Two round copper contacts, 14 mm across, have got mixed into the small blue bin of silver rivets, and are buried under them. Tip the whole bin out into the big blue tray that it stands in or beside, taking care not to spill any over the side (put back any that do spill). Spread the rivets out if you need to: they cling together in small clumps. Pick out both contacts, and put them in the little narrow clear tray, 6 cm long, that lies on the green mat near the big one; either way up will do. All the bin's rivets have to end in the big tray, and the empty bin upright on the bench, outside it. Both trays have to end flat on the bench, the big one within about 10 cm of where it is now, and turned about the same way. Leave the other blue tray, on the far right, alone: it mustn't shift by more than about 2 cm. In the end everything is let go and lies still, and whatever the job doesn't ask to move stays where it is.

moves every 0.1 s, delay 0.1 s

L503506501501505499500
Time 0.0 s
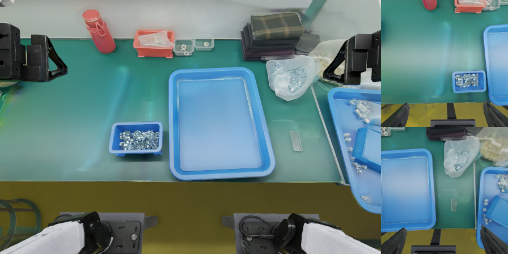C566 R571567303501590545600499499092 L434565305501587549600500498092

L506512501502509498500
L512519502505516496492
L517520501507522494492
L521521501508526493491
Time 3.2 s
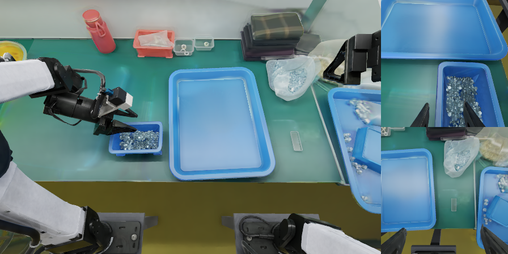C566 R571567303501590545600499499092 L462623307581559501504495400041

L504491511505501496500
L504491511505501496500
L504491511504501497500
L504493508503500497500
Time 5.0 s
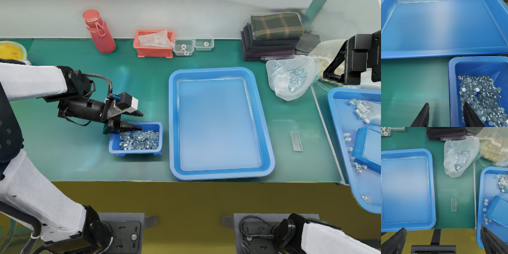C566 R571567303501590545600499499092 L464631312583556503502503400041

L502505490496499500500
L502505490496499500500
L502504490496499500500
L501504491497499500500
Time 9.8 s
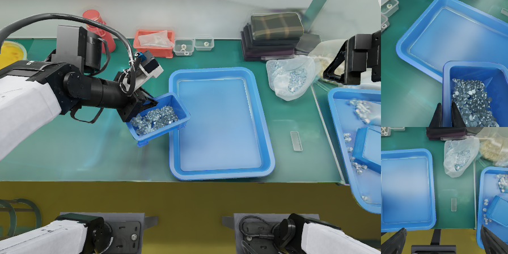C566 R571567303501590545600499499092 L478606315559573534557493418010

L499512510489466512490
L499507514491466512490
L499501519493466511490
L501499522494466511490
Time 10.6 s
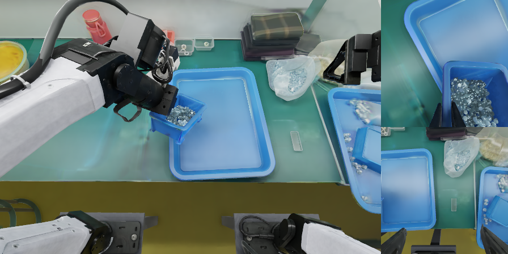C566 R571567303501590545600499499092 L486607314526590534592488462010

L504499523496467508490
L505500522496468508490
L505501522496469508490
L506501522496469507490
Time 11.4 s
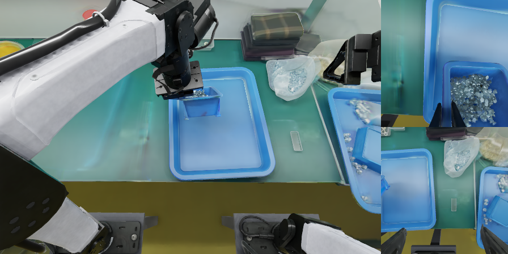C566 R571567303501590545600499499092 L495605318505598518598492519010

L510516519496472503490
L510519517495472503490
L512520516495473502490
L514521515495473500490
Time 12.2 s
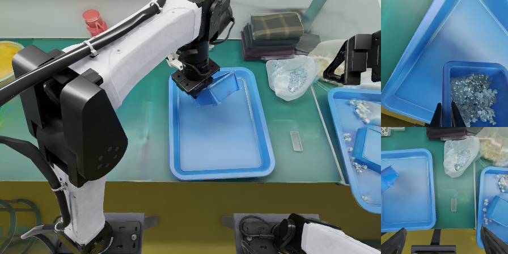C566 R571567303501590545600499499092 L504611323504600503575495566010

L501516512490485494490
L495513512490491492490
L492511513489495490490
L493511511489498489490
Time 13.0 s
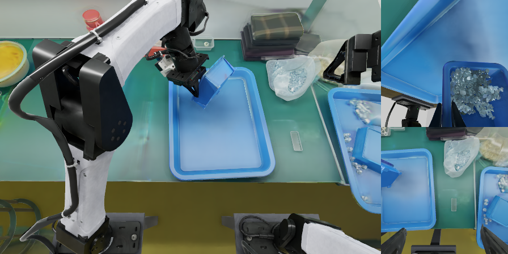C566 R571567303501590545600499499092 L506613324530593479557501582010

L505512493489503485490
L508513484488503485490
L510518476486502485490
L513517469486502485490
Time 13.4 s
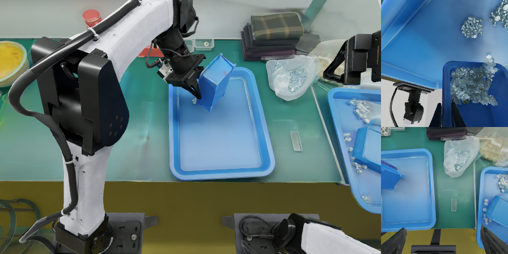C566 R571567303501590545600499499092 L508612322543585471556500583010

L516509466488501484490
L519499462490501483490
L522493459492501483490
L519494466494501487490
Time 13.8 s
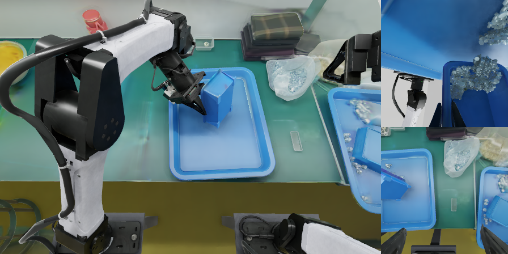C566 R571567303501590545600499499092 L513617311557571458555505583010

L518495465492501488490
L515497466491500490490
L513500466491500492490
L511501469491500493490
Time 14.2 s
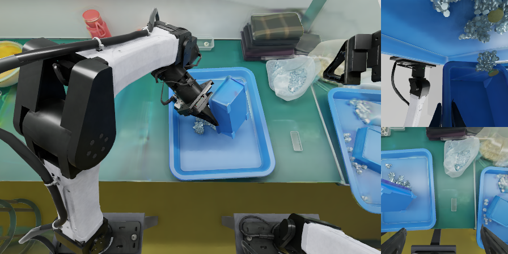C566 R571567303501590545600499499092 L520612301567558454556502583010

L508503473491499495490
L505505477492499496490
L503506480493500498490
L502507483494500499490
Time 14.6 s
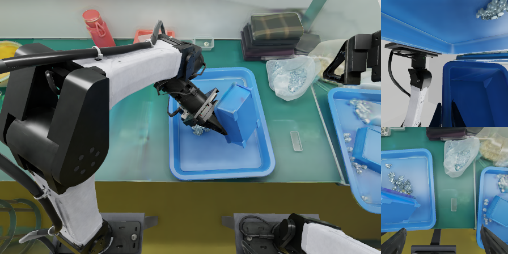C566 R571567303501590545600499499092 L524609294573548451555502583010

L500509487496500500490
L499511488496500500490
L499512487496501500490
L500512486496501499490
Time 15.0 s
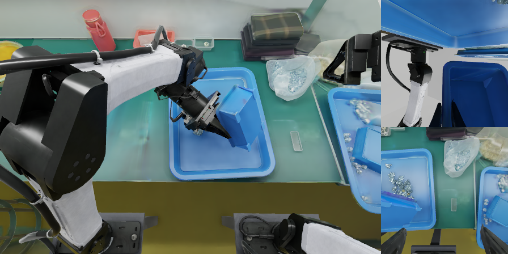C566 R571567303501590545600499499092 L526608291575543450554503584010

L500512486496501498490
L499512487496501499490
L498512490497501501490
L497512492
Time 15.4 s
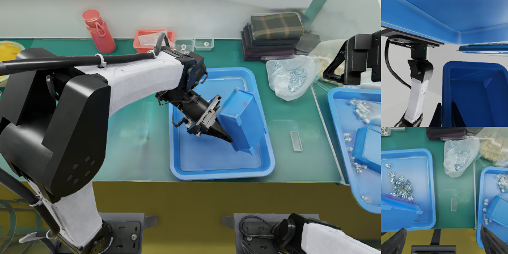C566 R571567303501590545600499499092 L527608289577538448555504584010

L496513494500501503490
L496514494500501503490
L496515494500501503490
L496515494500501503490
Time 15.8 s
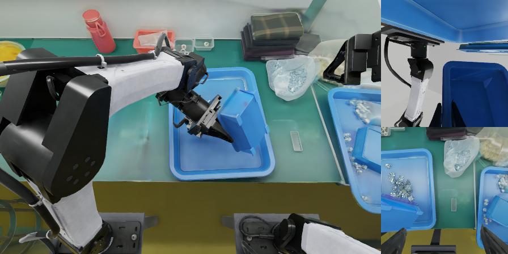C566 R571567303501590545600499499092 L527607288577536448555504584010

L497513495500501503490
L498509497501501503490
L498507499501500503490
L498506500
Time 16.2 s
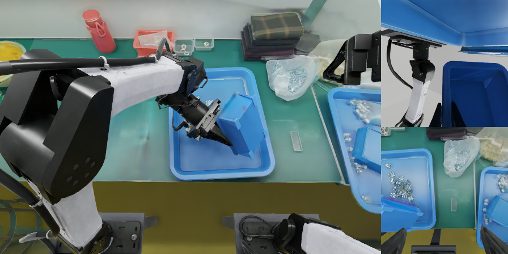C566 R571567303501590545600499499092 L527609287576537447555505583010

L499504500
hold
hold
hold
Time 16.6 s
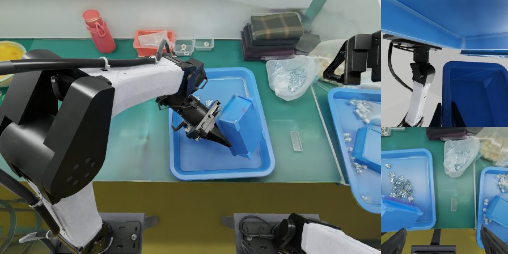C566 R571567303501590545600499499092 L526611287576539447555506583010

hold
hold
L493496500503500503490
L485493501506501507490
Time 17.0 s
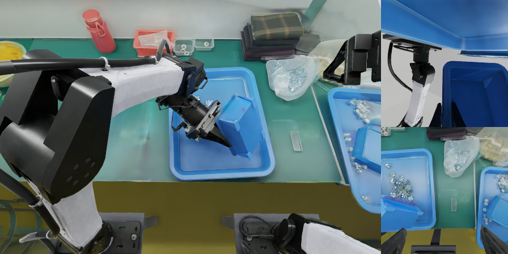C566 R571567303501590545600499499092 L526611287576539448555506584010

L475488503511501512490
L469485507517501515490
L465487513522501517490
L463491515523502518490
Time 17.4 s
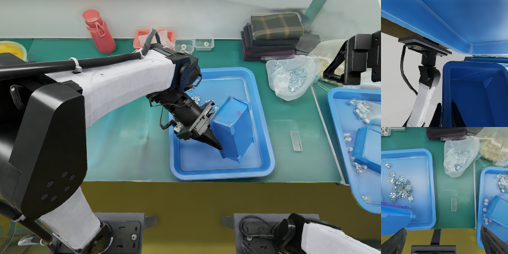C566 R571567303501590545600499499092 L519607284568552449554510583010

L462498516522502520490
L461502517522502521490
L460503516522502521490
L459502515521502522490
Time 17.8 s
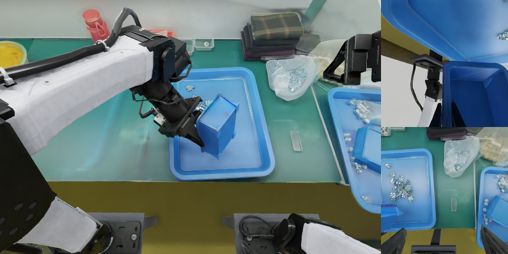C566 R571567303501590545600499499092 L508606286555573460554505584010

L457503514520502523490
L455505513519502524490
L454506512519502524490
L452507510518501525490
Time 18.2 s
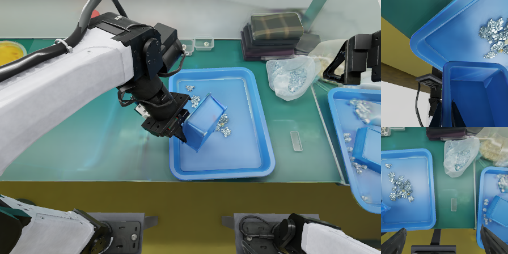C566 R571567303501590545600499499092 L498605288541588474554500584010

L451507509517501525490
L451507509517501526490
L451507510517501526490
L450506510517500526490
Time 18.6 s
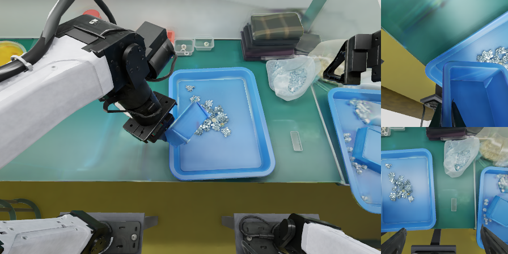C566 R571567303501590545600499499092 L484606289519598492555496583010

L451506510517500526490
L452505511518501527490
L452510511518501527490
L452515511518501527490
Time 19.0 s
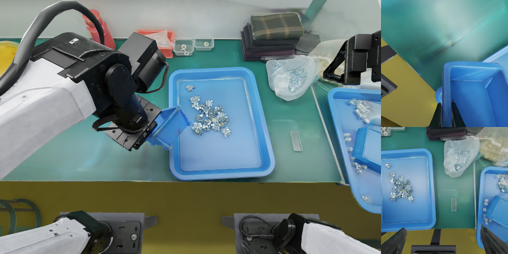C566 R571567303501590545600499499092 L471608290497600509556494583010

L450518510517501528490
L450518509516501529490
L450517509516501529490
L450515508517501529490
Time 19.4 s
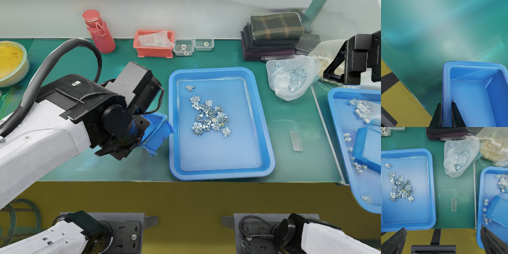C566 R571567303501590545600499499092 L459615292477594526557491582010

L450513508517501530490
L450511507516501530490
L450509507515500531490
L451505505513499530490
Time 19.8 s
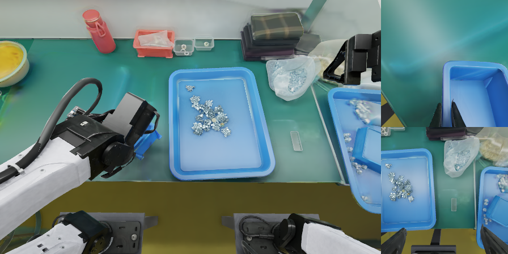C566 R571567303501590545600499499092 L449622294461582541558488580010

L460500503509498525490
L465499502507498523490
L470500503507498520490
L471501501505498519490
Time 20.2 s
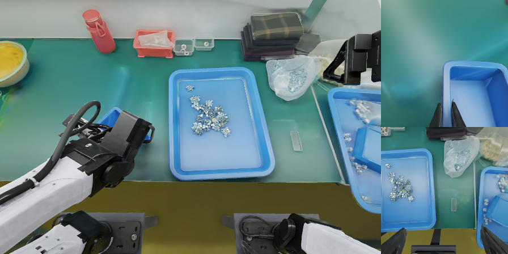C566 R571567303501590545600499499092 L439626296447566553560486578010

L475500498501498517490
L480501498499498515490
L484503498498498512490
L486505498498498511490
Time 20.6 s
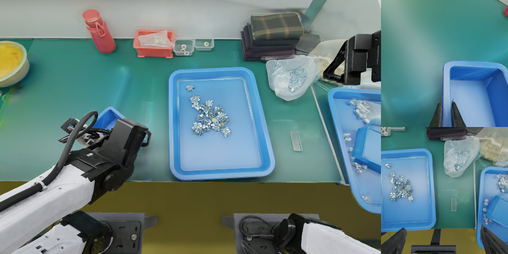C566 R571567303501590545600499499092 L435628296442559556561486578010

L487505497498498510490
L488506497498498509490
L488506497498497509490
L488503497497497509490
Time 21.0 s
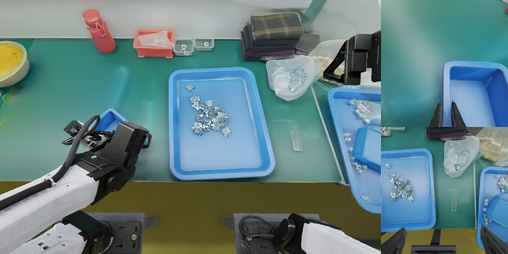C566 R571567303501590545600499499092 L435630296441558556562487578010

L489502496497498508490
L489501496497498507490
L489502496497498507490
L490502496496498507490
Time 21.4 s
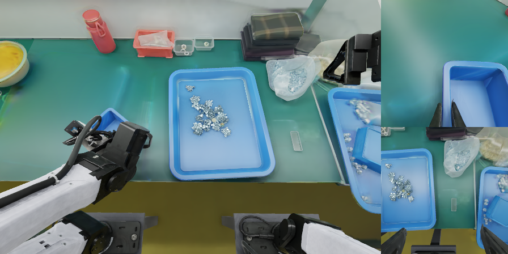C566 R571567303501590544600499499092 L434631297440556557561487578010

L490501496496498507490
L491501496497498506490
L493500497498499504490
L494501497498499504490
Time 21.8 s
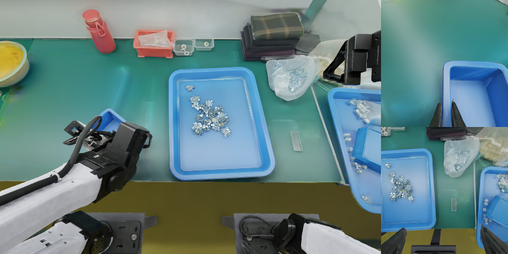C566 R571567303501590544600499499092 L433631296438555555561490579010

L496500498498499503490
L497500498
L498500499
L498500499
L498500499
L498500500
L498500499
L498499499
L498499500
L498500500
L498500500
L498499499
R495507501499505502495 L498499500500500502520
R489515503498509503495 L498500499500500502520
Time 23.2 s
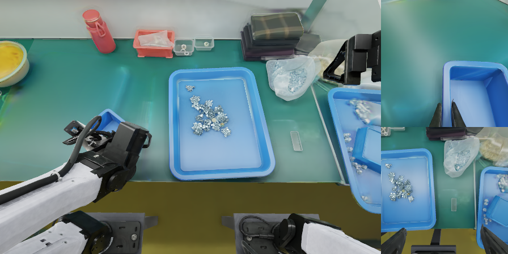C566 R571567303501590544600499499091 L432631296437555555561491579013

R483526504496517505490 L498493499503500500516
R479530504495523507492 L501486501508500496500
R487520501497520505500 L502487502509500495500
R488521501497523505492 L503480504514500493500
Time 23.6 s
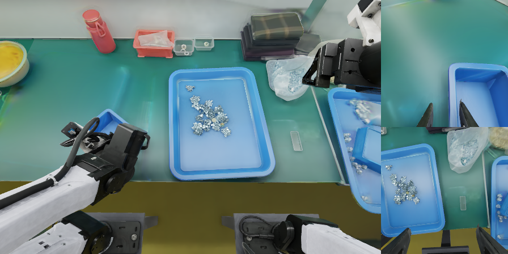C566 R565576304501592539599504488080 L431629295436553555560491579030

R485525504497525505492 L502475503517500491500
R488520502497520504500 L503478504515500492500
R489522502497522505492 L506473500512500494500
R487526505496523505492 L510469495508501495500
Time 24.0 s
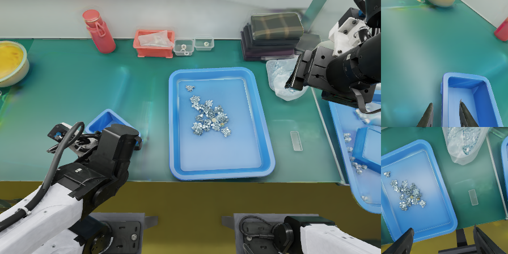C566 R559582305503594535595509470071 L431623295439550562559477577030

R488525504496520504500 L512466500511500494500
R486528505495522505492 L517459507514499492500
R483530506495525505492 L518458505512499493500
R487524504496520504500 L516465507512499492500
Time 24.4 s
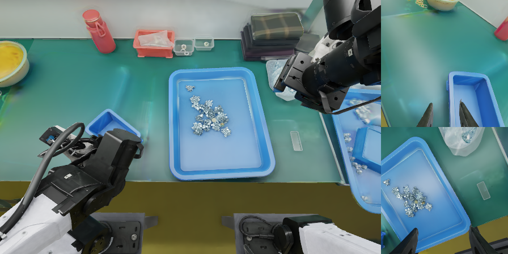C566 R553590306503595530587512453060 L432617290438549561561481577030

R487527504495522504491 L513473511513498491500
R485529505496524505491 L509482509511499492500
R487525504496519503500 L509485508508500493500
R486528502495521504492 L509486508508500494500
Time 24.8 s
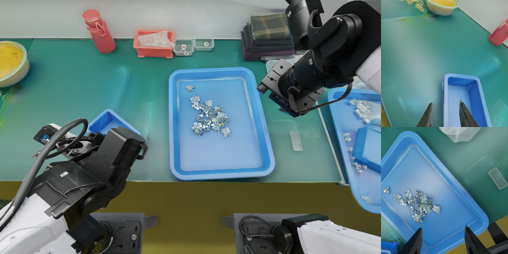C566 R548597308503597526577515438051 L433613291438548563559476577030

R483529505496523505492 L509486508507500494500
R487525503496519503500 L507489506506500495500
R485528502494520504492 L504492504504500497500
R481530504495523505492 L502496502
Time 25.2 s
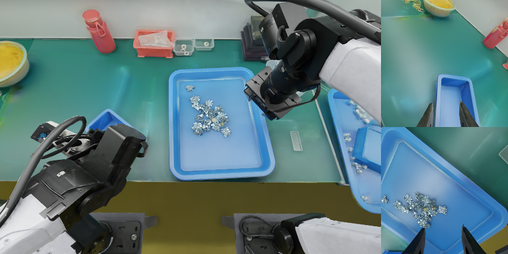C566 R542606309502598520562514423041 L435610292440547565558469575030

R485525503496518504500 L501498501
R483529500494520505492
R479530503495522507492
R482526501495518506500
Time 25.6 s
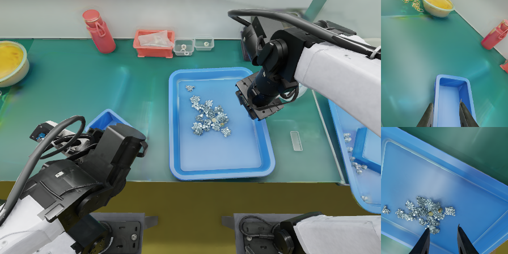C566 R537613311501599516549514414032 L435610293441547566558468575030

R483527498494517505492
R483525500495516504492
R482527501495515504500
R484525499494513503500
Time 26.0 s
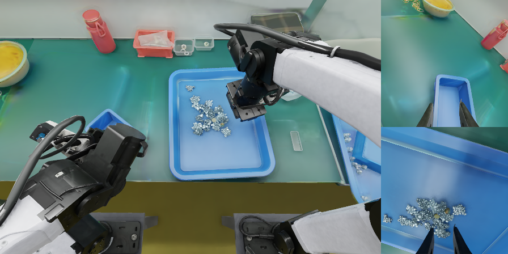C566 R530621313498599512531512406022 L435609293441547566558468575030

R490516498496509502500
R491513498497506501500
R491512500498504501500
R490513499497503500500
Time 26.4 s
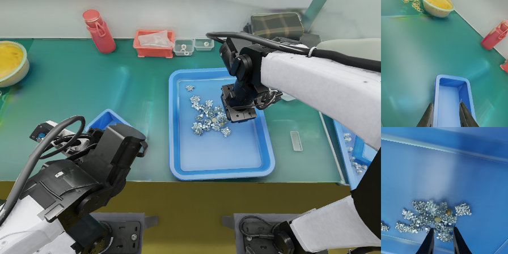C566 R528625314497600509523510403022 L435609293441546566558468575030

R491513499497502500500
R491511501
R492509502499502500500
R491509502
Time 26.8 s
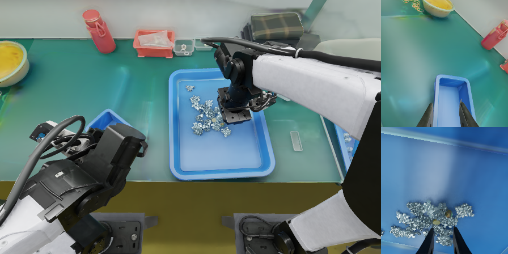C566 R525629313497600506521507403022 L435609293441546566558468575030

R492507502
R494505502
R496503502
R496502502
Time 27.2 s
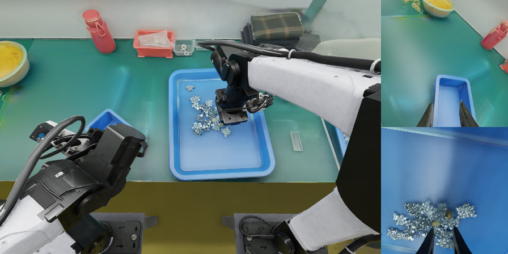C566 R524631313497600506520506402022 L435609293441546566558468575030

R496502502
R497501502
R498500503
R499499503
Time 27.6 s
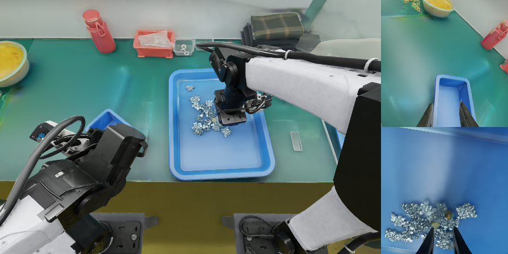C566 R524632313497600505520506402022 L435609293441546566558468575030

R499498503
R499498502
hold
hold
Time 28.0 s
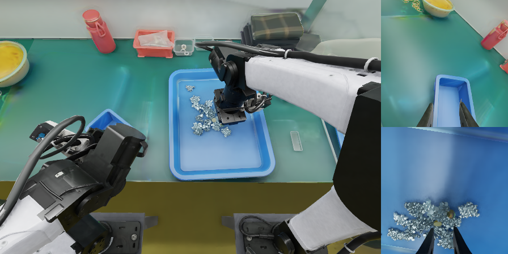C566 R523631314497600506520506402022 L435609293441546566558468575030

hold
hold
R512502496499500500488
R523505493498500499488
R530506489498500499485
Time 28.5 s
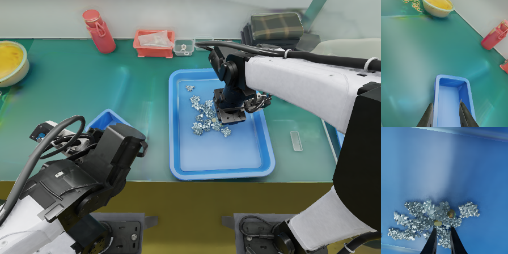C566 R524631314497600506520506402012 L435609293441546566558468575030

R534506486498499499490
R524501489
R513496493
R506502494499497500500
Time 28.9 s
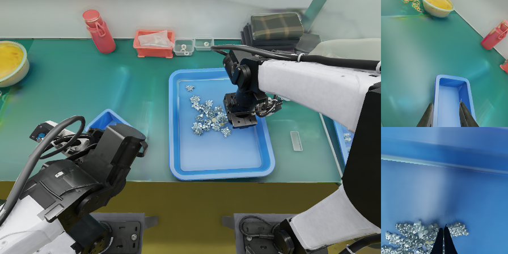C566 R531634312498600503518503402000 L435609293441546566558468575030

R506510494496498499500
R506515494495499499500
R506520494493499498500
R505514495495499499500
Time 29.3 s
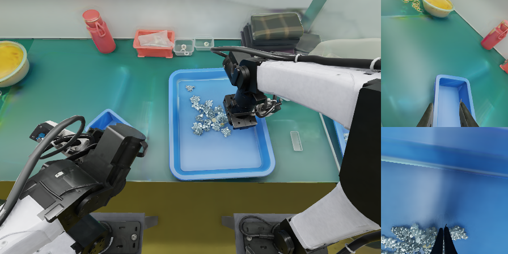C566 R532637311499600501519501402000 L435609293441546566558468575030

R504507497
R504501499
R504500500
R504500500
R504500500
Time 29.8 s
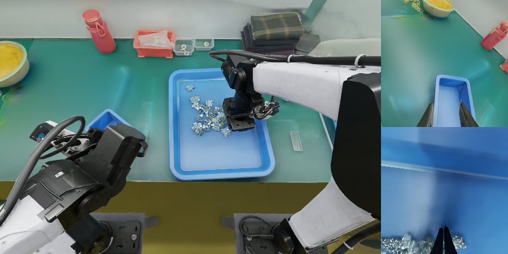C566 R532639310500600498519498402000 L435609293441546566558468575030

R495500507
R486500514
R478500519
R474500517
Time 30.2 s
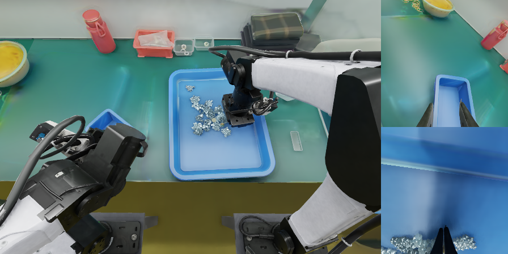C566 R531639315500600499520499402000 L435609293441546566558468575030

R473500512
R474500510
R474500505
R473501503
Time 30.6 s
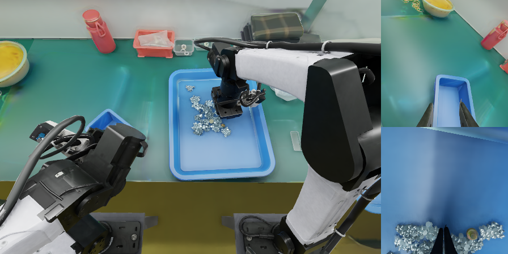C566 R523639321500600499522499402000 L435609293441546566558468575030

R474501494
R477501488
R488501477498503500500
R498501470498503499500
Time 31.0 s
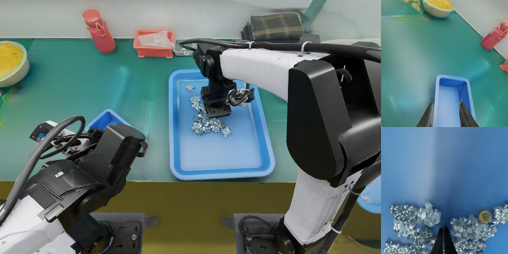C566 R516639320500600499522499402000 L435609293441546566558468575030

R512500465498503499500
R518499463
R523499468
R525500471
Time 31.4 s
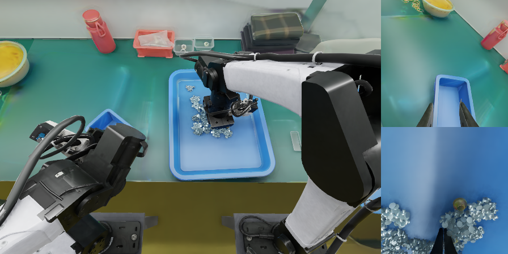C566 R518639311500600498521498402000 L435609293441546566558468575030

R518499481
R511499488
R503487496503501502514
R501475500507502503508
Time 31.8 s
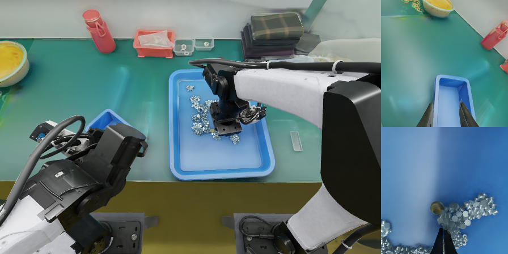C566 R522639307500600498520498402002 L435609293441546566558468575030

R499475505507504503521
R498482506505505503515
R498490507502505501509
R497491509502506501500
